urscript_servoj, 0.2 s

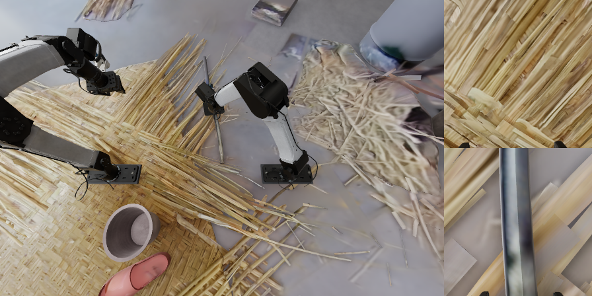R joints 46 134 80 -11 17 32, 375 -44 27, 48 8 -87, 18 -98 0, 43. L joints -2 90 70 -57 -3 -14, 327 363 222, 24 6 -97, 20 -98 -1, 59. Camera -128 -91 746, 36 0 -93, 0 -100 0
servoj([0.8084, 2.3395, 1.3882, -0.1951, 0.2976, 0.5602]) # right
rq_move(138) # right
servoj([-0.0322, 1.5687, 1.2224, -0.9906, -0.0604, -0.2378]) # left
rq_move(95) # left

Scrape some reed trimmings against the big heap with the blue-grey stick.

servoj([0.8073, 2.3396, 1.3808, -0.1918, 0.2912, 0.5592]) # right
rq_move(94) # left
